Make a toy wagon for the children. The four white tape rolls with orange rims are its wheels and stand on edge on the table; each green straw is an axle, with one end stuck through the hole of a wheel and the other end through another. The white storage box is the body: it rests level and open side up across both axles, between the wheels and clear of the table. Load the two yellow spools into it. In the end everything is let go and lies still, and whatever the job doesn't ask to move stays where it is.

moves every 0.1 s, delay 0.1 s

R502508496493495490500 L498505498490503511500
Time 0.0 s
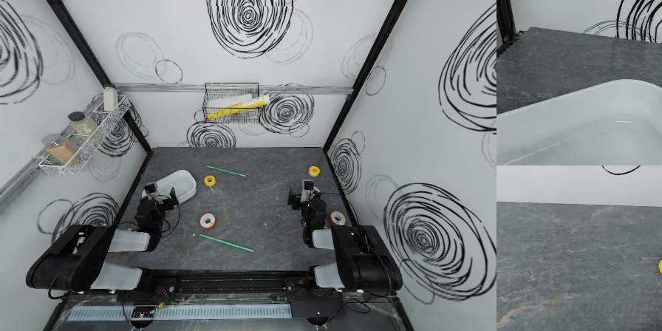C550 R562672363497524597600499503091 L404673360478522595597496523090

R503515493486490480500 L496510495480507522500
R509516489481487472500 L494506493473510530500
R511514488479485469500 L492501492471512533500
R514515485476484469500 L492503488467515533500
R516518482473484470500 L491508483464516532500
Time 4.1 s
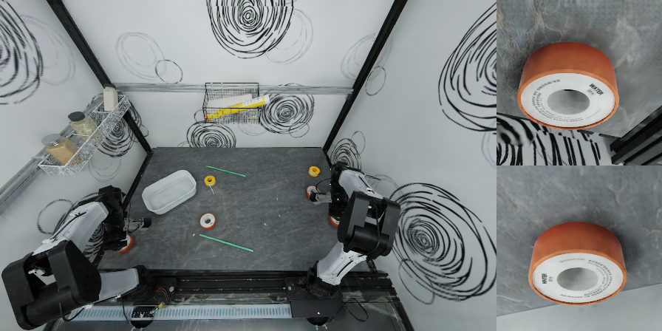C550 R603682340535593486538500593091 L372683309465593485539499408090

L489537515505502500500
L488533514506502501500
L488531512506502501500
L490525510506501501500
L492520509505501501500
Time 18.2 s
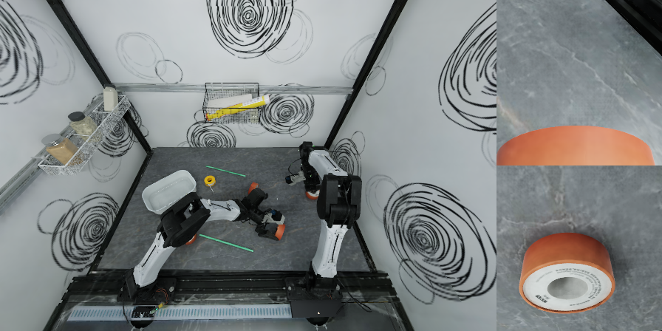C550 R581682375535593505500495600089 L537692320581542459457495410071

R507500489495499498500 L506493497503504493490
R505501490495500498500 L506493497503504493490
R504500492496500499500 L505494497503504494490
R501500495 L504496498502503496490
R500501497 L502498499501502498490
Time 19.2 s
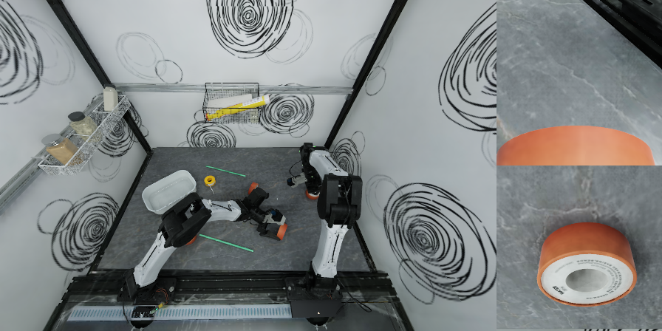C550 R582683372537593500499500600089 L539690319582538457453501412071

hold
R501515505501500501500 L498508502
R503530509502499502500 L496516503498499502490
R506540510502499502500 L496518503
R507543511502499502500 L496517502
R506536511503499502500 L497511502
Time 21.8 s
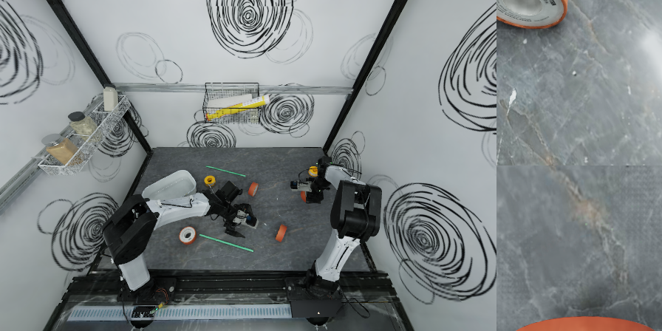C550 R574692364485598514519489597071 L499685323560578485458514410089

R457470500519507542490 L402497485518501546500
R458469500519506542490 L401494483517503547500
R459467500519506543490 L401491484516504547500
R461466501519505543490 L401488485516504547500
R463465500519504543490 L401486486516504546500
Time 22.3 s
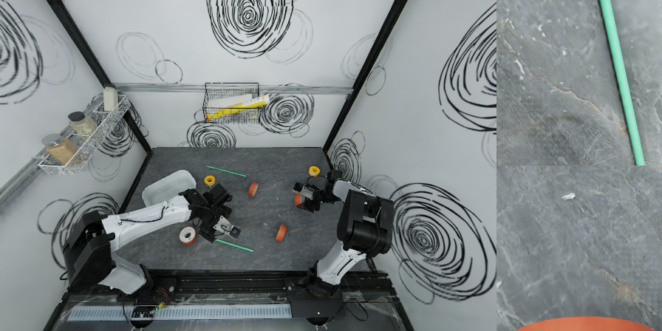C550 R562690357446579530537490592071 L472680320518598505449514415089

R467470499516504542490 L407486487515504544500
R471475498514503542490 L412486488514504541500
R480482500512502533490 L431493491510504532500
R486490501511501525490 L447501493507504524500
R492500502508500515490 L461513495503502515500
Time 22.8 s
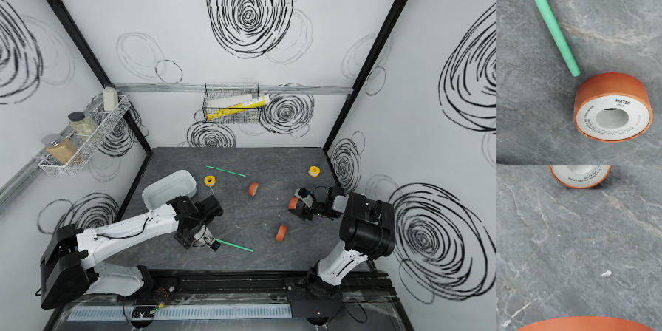C550 R553688351422548541546500589071 L448677316479596521441505419089

R495507503506500508490 L469523496500501510500
R497503505506500506490 L477517498501500506500
R498497505505500505490 L484507501502499504500
R498491506505500505490 L489499501503500503500
R498489506505500505490 L488498500502499504500
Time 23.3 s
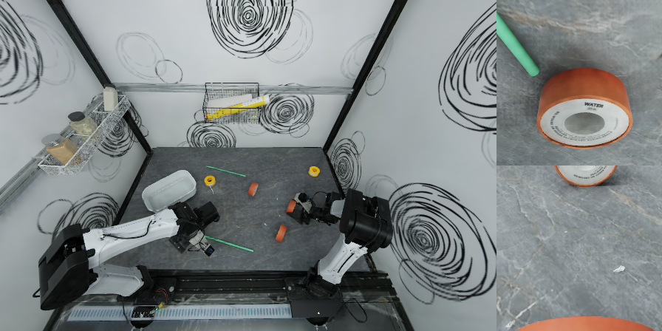C550 R552693350420543542547501588071 L442683315473594520439500421089

R497489505504499505490 L486498499502499505500
R497489505504499506490 L486498498501499505500
R497490504503499505490 L486498497501499505500
R498492504503500504490 L489497497501499503500
R499495503 L492497497
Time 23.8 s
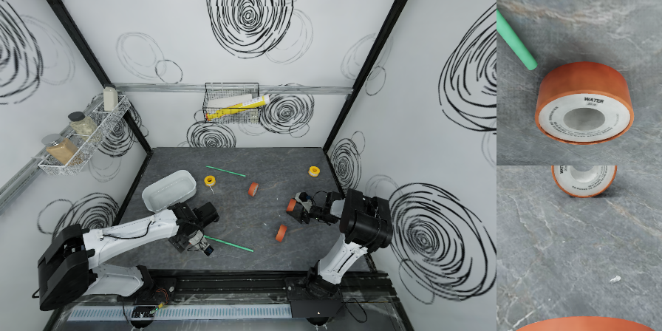C550 R551692351419539543547500588071 L440684315471593522439500421089

R500497502 L496498498
L498500499
hold
hold
hold
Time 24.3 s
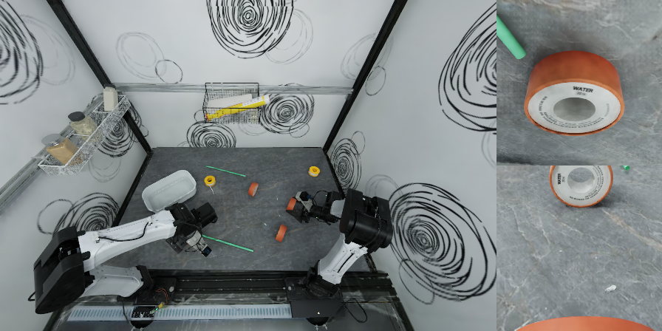C550 R551690352418537544547499588071 L439683315470593522439500421089

R501504503500499497490 L501515506500501499500
R501507506501498495490 L502529513502502498500
R501510507501498495490 L500540515502502498500
R501512505500498495490 L501542516502503498500
R500510502500499495521 L501535515502502498500
R500508501500499495521 L502528513503502498500
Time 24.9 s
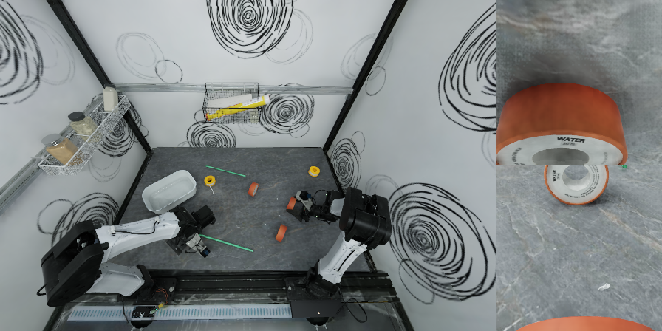C550 R552692353418537543547499588071 L435694316468592520441497420089

R501506500500499495518 L503521511502502498500
R500507498500498495500 L502516508502502498500
R506503493500498495500 L503510506
R512499488499498496500 L503505504501502499500
R517497486498498497500 L503503503500502500460
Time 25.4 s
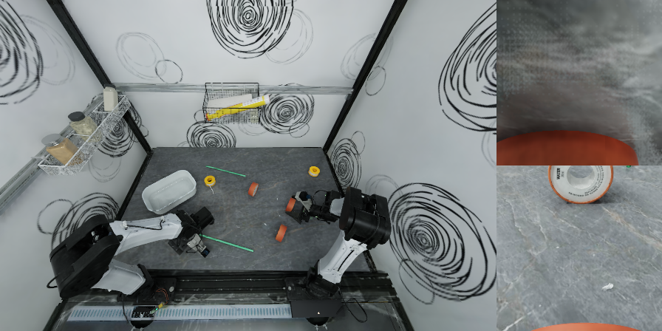C550 R552692353418537543545498589089 L433701317468592521441498420089

R519495485498498497500 L502502502499502501460
R516495483497497497500 L505488500498502498460
R514496480496497497500 L509474499496502496460
R512492481494496494500 L522471501492501488460
R512488484494495491500 L534475504488500482490
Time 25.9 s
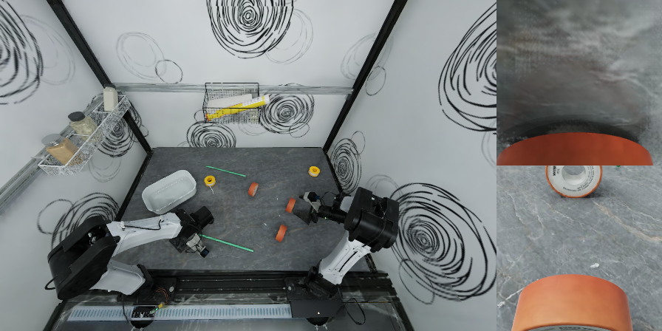C550 R560688350419538544546496589089 L434697317469593519440497420071

R505484488490492486500 L545481506483500474490
R499480490488490482500 L553484507479500469490
R496476491486488478500 L559486511478499465490
R493474490485486476500 L562486513478499463490
R495475487482485475500 L564487513479499461490
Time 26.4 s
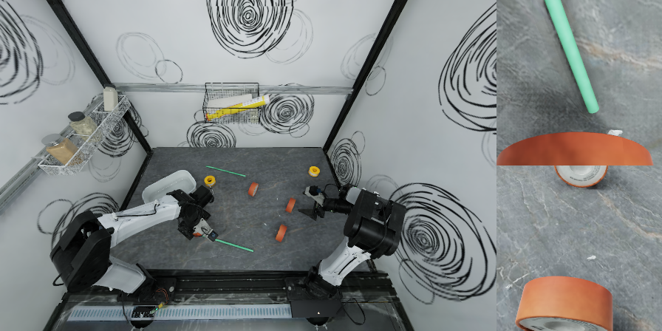C550 R562679351423554535537493593089 L449689324499600502445501416071

R498475483481485474500 L565486514480499460490
R497479486484488479500 L565485515480499460490
R496481490489490485500 L565484517480499459490
R498490488491494490500 L565483519481500458490
R501496487492496493500 L563482519481500457490
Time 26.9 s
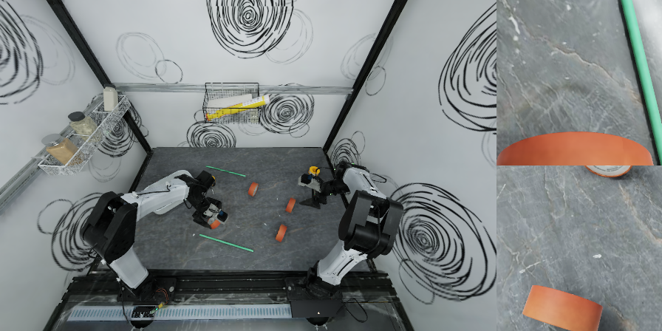C550 R560668354433572518520494598089 L467687330539590479451501413071

R502502486493498495500 L562480519481500457490
R502502489494498496500 L560479519481500457490
R502502491496498496500 L557480518482501459490
R502502492496498496500 L553482517482502461490
R502501493497498497500 L541490515487502469490
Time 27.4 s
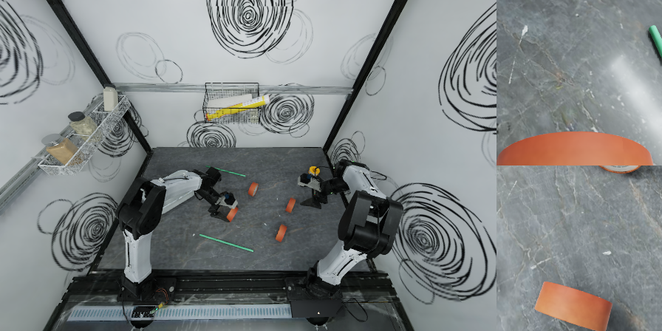C550 R560668352435575514519498598089 L486687337571559461454498411071

R501500496498499498500 L531498513491502476490
R500500498 L518507507496501484490
L511514504499501490490
L508509502500501492490
L507505500500501493490
